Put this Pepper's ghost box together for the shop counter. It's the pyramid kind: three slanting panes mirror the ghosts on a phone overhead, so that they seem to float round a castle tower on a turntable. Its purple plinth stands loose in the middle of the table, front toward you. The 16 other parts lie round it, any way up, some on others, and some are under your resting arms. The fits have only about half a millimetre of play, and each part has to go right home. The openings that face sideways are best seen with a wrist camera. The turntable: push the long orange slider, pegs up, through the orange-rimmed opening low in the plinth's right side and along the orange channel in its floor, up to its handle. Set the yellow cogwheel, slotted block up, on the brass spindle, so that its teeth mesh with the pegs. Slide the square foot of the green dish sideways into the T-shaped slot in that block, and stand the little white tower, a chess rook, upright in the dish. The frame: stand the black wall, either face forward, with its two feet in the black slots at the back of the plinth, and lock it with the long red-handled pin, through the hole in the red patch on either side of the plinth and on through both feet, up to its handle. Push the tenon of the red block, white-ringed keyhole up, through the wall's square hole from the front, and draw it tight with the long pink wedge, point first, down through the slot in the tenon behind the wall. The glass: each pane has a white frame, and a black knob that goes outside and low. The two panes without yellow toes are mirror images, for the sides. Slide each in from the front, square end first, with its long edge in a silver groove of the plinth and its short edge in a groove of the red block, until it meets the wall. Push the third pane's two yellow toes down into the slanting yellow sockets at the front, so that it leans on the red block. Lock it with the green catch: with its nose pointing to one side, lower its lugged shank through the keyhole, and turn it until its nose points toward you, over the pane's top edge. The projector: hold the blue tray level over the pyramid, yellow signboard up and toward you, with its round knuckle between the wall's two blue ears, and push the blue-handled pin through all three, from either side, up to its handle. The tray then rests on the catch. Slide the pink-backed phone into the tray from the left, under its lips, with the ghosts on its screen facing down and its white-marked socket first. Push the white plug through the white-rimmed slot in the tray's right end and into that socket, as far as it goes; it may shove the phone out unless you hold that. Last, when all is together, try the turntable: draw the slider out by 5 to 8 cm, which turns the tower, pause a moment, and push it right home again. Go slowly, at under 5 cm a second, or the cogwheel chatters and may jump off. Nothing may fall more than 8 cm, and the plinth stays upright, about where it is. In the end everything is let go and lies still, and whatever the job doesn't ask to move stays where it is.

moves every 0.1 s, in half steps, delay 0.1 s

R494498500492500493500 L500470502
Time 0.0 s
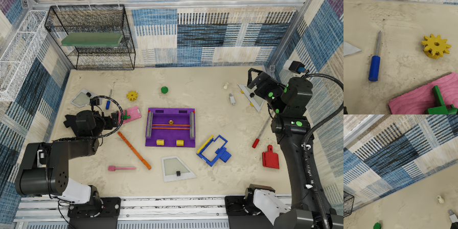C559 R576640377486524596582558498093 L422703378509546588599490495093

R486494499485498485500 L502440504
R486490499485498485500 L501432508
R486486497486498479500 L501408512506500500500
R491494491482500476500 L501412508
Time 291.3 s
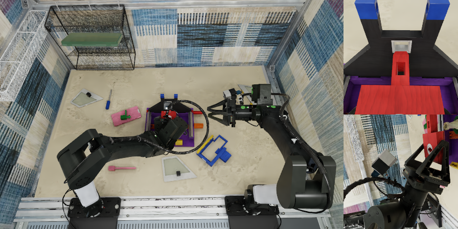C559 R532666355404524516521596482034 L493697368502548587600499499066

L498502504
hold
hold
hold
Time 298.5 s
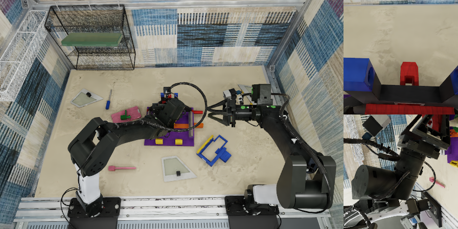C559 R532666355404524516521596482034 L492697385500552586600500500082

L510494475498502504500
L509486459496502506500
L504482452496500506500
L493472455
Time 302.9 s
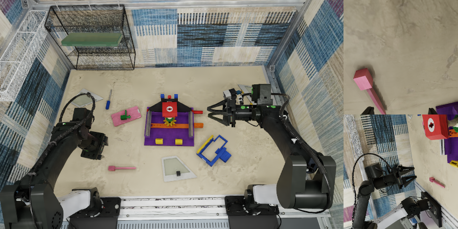C559 R532666355404524516521596482034 L426704328514598511519487597046

L507508434477478486500
L509508437477480486500
L507508436475480486500
L509506435475480486500
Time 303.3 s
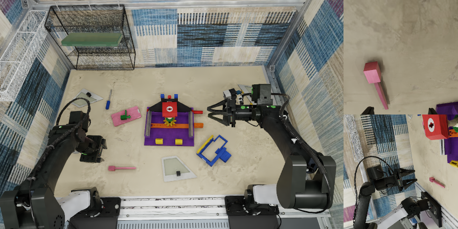C559 R532666355404524516521596482034 L426704325519598509510489599046

L509506435475480486500
L511506437477482488500
L511506443479486490500
L510506451481490492500
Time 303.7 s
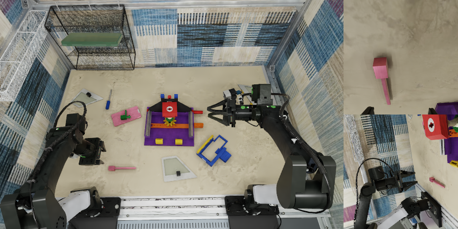C559 R532666355404524516521596482034 L426704322522597507503492600046

L508506454482492495500
L508506454482494495500
L508508454482494495500
L507506458484496497500
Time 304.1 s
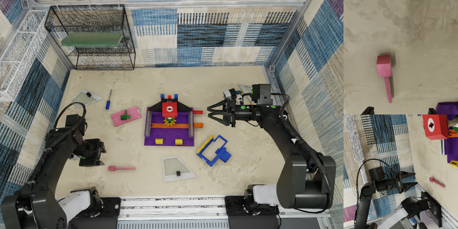C559 R532666355404524516521596482034 L426705320524597505500494600046

L504502470488496497500
L503500482492498499500
L501500492
hold
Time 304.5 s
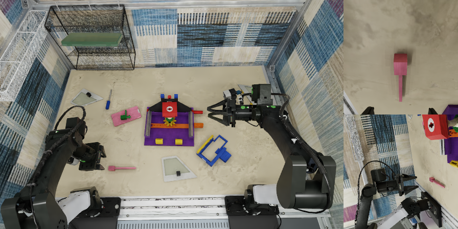C559 R532666355404524516521596482034 L427705316525597500498500600046

hold
hold
hold
L508528505
L513552507
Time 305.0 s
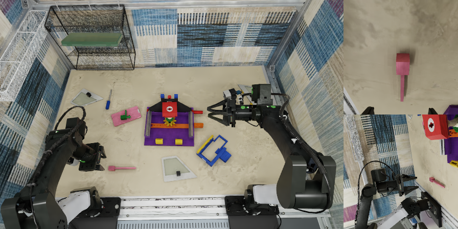C559 R532666355404524516521596482034 L427705315525597500498501600046

L511552507
L511548517
L508540525510500501500
L510542523510500501500
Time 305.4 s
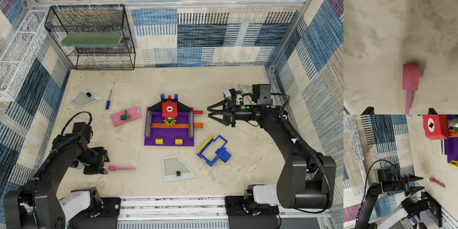C559 R532666355404524516521596482034 L429713314526597497498504600046

L507536519508500501500
L506528521508500501500
L506524521508500501500
L507522517506500500500
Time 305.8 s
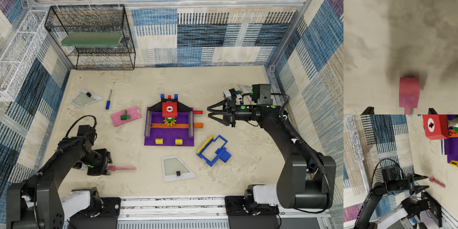C559 R532666355404524516521596482034 L430718314526597497498503600046

L505520514506500500500
L505520512
L505520512
L505518510
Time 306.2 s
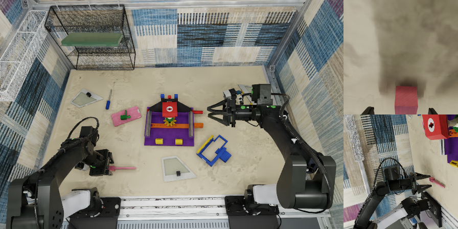C559 R532666355404524516521596482034 L431721315525597498498502600046

L503512510
L503508512
L503504510
L501504508
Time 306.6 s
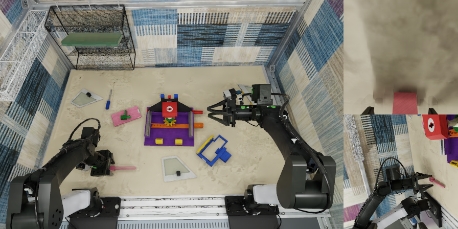C559 R532666355404524516521596482034 L431723315525597499498502600046

L502504506
L502504506
L502504504
hold
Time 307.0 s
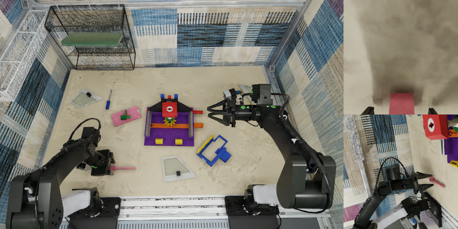C559 R532666355404524516521596482034 L432723316525597500498501600046

hold
hold
hold
hold
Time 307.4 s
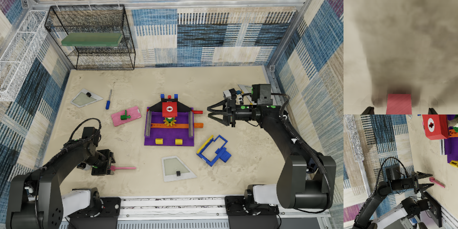C559 R532666355404524516521596482034 L432723316525597500498500600046

hold
L500500500500500500460
L500500500500500500460
L500500500500500500476
L500500500500500500484
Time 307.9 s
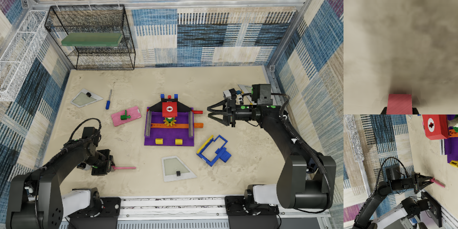C559 R532666355404524516521596482034 L432723316525597500498500600018

L500500500500500500484
L500500500500500500484
R495502512508498495500 L500474506502502502490
R490502523517496489500 L499450510
R489502537527496484500 L497430534509512507490
R487498543534494481500 L496418556517518509490
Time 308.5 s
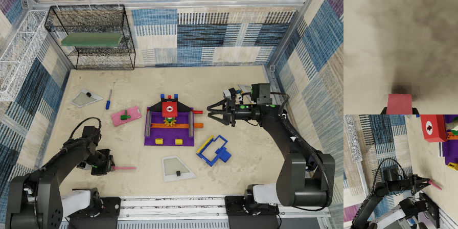C559 R532667356404525517522596483035 L432722316525597499499501600018

R489496539534494481500 L496430554515522511490
R489498541534494479500 L496438556515526515490
R489502541534494479500 L495444558515530517490
R487504537532494480500 L495448558517528517490
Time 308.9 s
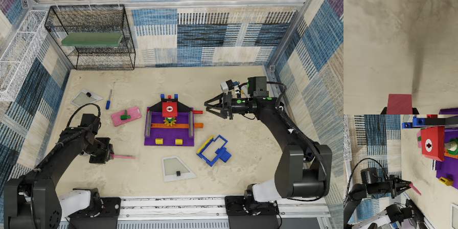C559 R530667362406531518531595500035 L432710326521598507509491599018

R487506539532492480500 L497444564521528518490
R487504541534492479500 L499442566521530518490
R487502541532492480500 L499444564519528518490
R487504537532492478500 L503440568521530518490
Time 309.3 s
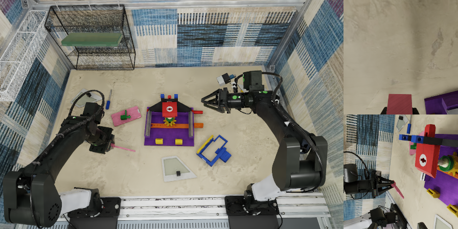C559 R528668368409536519539591514035 L433703336516598513523484596018

R487506537532490478500 L505436569523530520490
R487506537530492478500 L505438567523528520490
R487506539532490478500 L507434569523528520490
R487508537532490478500 L507434569523528520490
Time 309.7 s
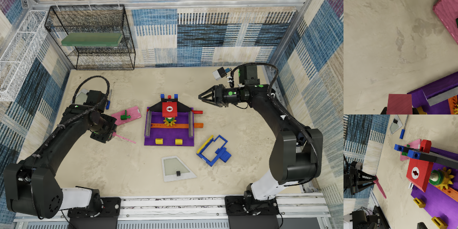C559 R526669373411542520546584528035 L435695346511597520538477590018

R487506537530490480500 L509436567523528520490
R485508537530490478500 L511432567525528520490
R485508537532488478500 L513428565524528522490
R485506535530488478500 L513430563524528522490
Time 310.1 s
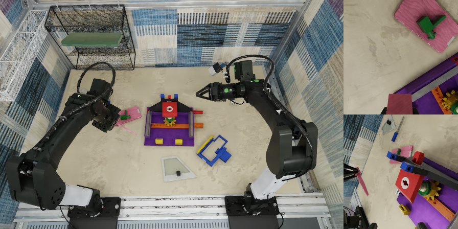C559 R524670378414547521551575542035 L438686355507596528551473582018

R485508535530488478500 L517426564526528522490
R485510537530488478500 L517426564526528522490
R483510535528488480500 L517426562524526522490
R488508525519492485500 L519422562526526522490
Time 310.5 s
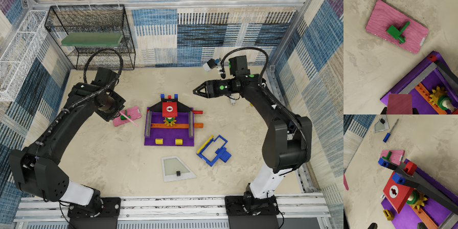C559 R521671383417552523555563555035 L443677364504593537564469571018

R495504514513496489500 L521420560528524524490
R497500508508498495500 L522422556526524522490
R498498506506498496500 L526420556528524522490
R498496506 L526416556528524524490
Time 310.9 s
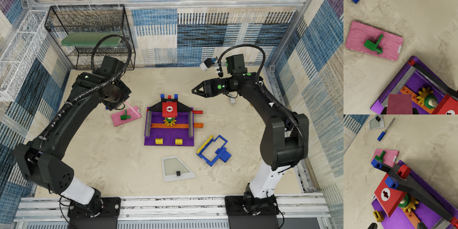C559 R521672385419554524556558560035 L448667372502589546574468559018

R498496506 L526420552528522524490
R496496506 L528414550530522524490
R496498504 L528414546530522524490
L529414544530520522490
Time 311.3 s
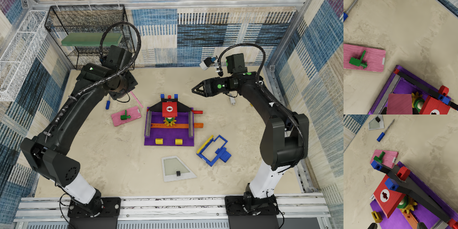C559 R520672385419554524556556561035 L453658378500584555582469547018

L531412543530520524490
L533410539532520525490
L531412537530518524490
L537416535532518525490
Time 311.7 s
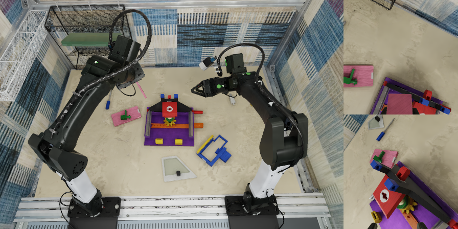C559 R520672386419554524556556561035 L460647384500577564590472534018

L543418538536518527490
L536432533532516525490
L545456542534514523490
L554472552538514521490
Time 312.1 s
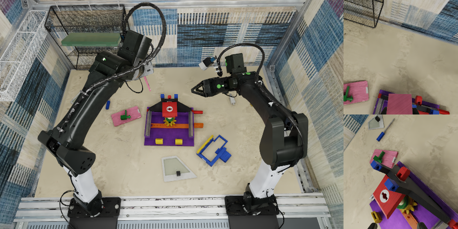C559 R520672386419554524556556561035 L469638387500568573596480519018

L558480555539512519490
L566498553539512517490
L566504553541510513490
L550498548537506509490
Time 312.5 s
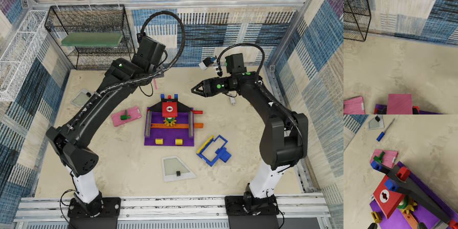C559 R520672386419554524556556561035 L479643391500561579599490508018

L545486540538504505490
L539472537540504501490
L536480529536502503490
L534482523534502503490
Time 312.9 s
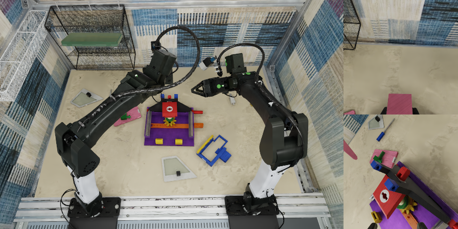C559 R520672386419554524556556561035 L486651394500554584600496502018

L528474520534502499490
L527478518532500499490
L521480516530500498490
L519476514530500496490
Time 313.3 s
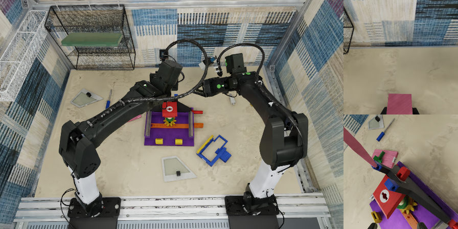C559 R520672386419554524556556561035 L491657394501549587600501499018

L515478513527500494490
L511478511525498494490
L509474511525498492490
L509476511523498492490
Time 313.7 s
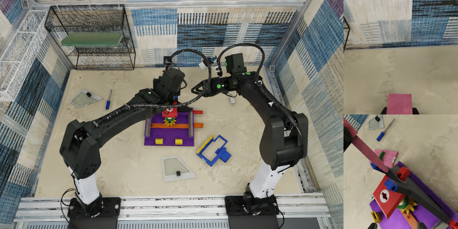C559 R520672386419554524556556561035 L493663394501545589600503497018

L507480511521498494490
L505478512521498492490
L503472512519496491490
L501474512517496491490
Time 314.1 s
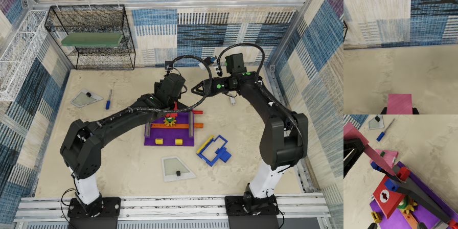C559 R520672386419554524556556561035 L494667394501543590600503497018

L503474510517498493490
L501480510515498493490
L501482508515498493490
L501482508515498493490
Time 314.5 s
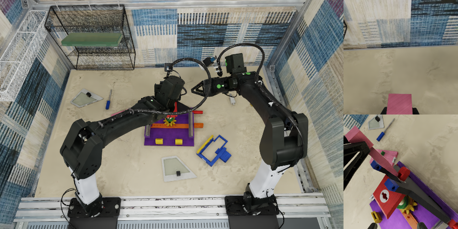C559 R520672386419554524556556561035 L493668394501541591600503497018

L501484508512498495490
L503484508510498495490
L504484506508500497490
L504484506508500497490
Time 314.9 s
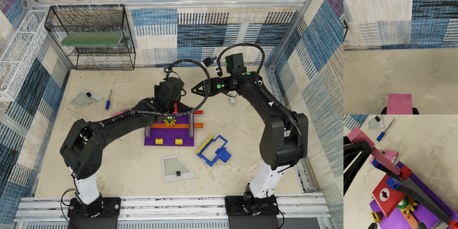C559 R520672386419554524556556561035 L493669394501539592600502498018

L504484506508500497490
L504484506508500497490
L504484504508500497490
L504484504506500496490
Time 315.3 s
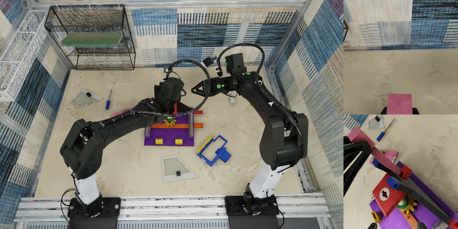C559 R520672386419554524556556561035 L493669394501538592600501498018

L502484504506500496490
L502486504
L500488504
L500492502
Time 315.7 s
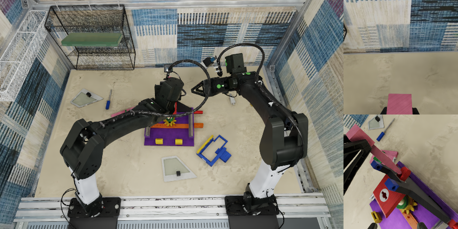C559 R520672386419554524556556561035 L494668394502537593600501498018

L498494502
L498496500
hold
hold
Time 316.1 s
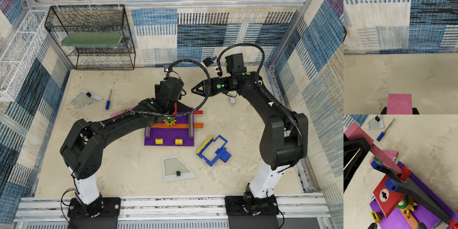C559 R520672386419554524556556561035 L494667395502536593600500498018

hold
L498498496502500500490
L499500492506500500490
L499498488508500501490
L499492484510500501490
L500488480510502501490
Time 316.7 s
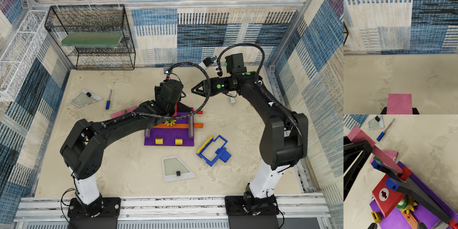C559 R520672386419554524556556561035 L493668394501533594600501499018

L500490478508502501490
L499492484506502500490
L499496490
L498496494
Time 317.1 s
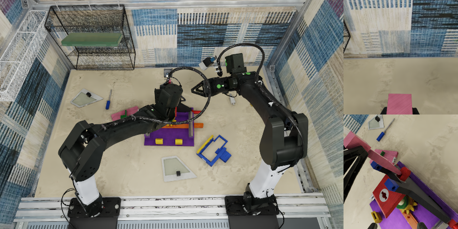C559 R520672386419554524556556561035 L493668392501529596600501499018

L500496494
L498496494
L498496494
L500496494
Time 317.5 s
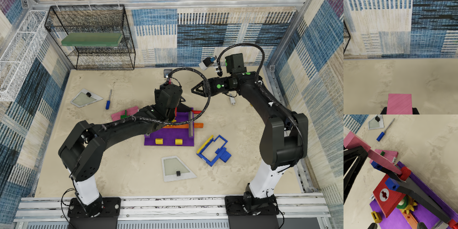C559 R520672386419554524556556561035 L493668392501528596600501499018

L500496494
L500496494
L498498496
L500498496
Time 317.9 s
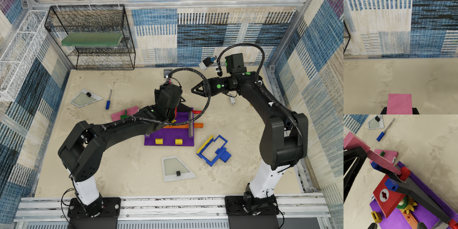C559 R520672386419554524556556561035 L493668392501529596600501499018

hold
hold
hold
L504496500
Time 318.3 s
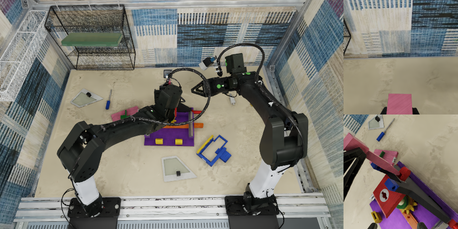C559 R520672386419554524556556561035 L493668391501529596600501499018

L504494500
L504494498
L504496500
L504496500
L502494502
L502494502
L502494502
L502494502
L502494502
L502496502
L502494502
L502496502
L502496502
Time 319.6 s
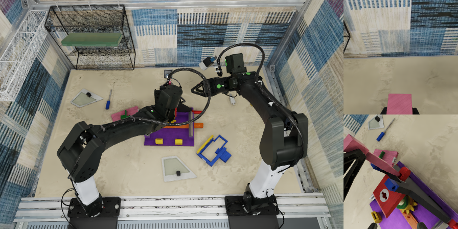C559 R520672386419554524556556561035 L493668391501530596600502498018

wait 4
L500504502
L498506502
L498510502
L498512502
L498516500
L500520500
